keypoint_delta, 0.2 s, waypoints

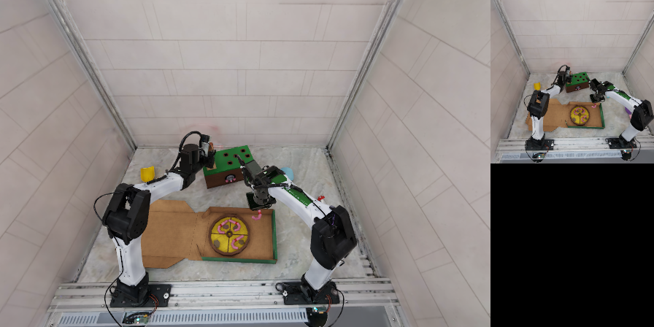R 60 759 412, -5 99 14, -96 -1 -27, 11. L -153 711 674, 35 31 89, -93 -4 38, 30. Camera 893, 1 77 64, 100 -1 0

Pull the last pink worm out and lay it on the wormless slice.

R504503494501501493510502496 L500500500496500501504501498
